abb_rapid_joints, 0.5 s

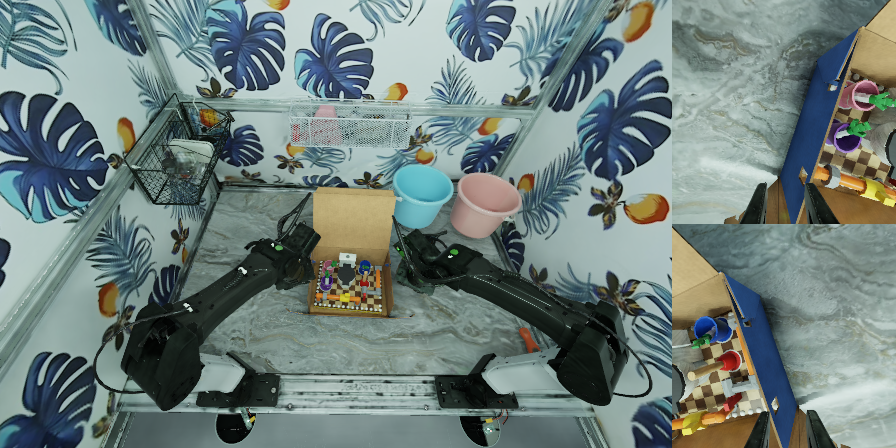R joints 41 79 61 -52 15 61, 258 -139 154, 41 4 -91, -36 -91 -20, 25. L joints -26 77 59 -52 -9 -48, 262 173 145, 36 -3 -93, 29 -95 15, 25. Camera -135 84 854, 64 -2 -76, 0 -100 3
T_ROB_R: MoveAbsJ [40.7,78.8,61.4,-51.7,14.9,61.1], vmax, fine, tool0;
T_ROB_R: g_MoveTo 25.1;
T_ROB_L: MoveAbsJ [-26.2,76.9,58.6,-51.6,-9.3,-48.1], vmax, fine, tool0;
T_ROB_L: g_MoveTo 25.4;

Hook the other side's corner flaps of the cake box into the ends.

T_ROB_R: MoveAbsJ [41.2,73.7,55.5,-58.3,8.5,71.0], vmax, fine, tool0;
T_ROB_R: g_MoveTo 25.8;
T_ROB_L: MoveAbsJ [-24.8,69.6,52.2,-56.6,-3.4,-56.7], vmax, fine, tool0;
T_ROB_L: g_MoveTo 26.5;
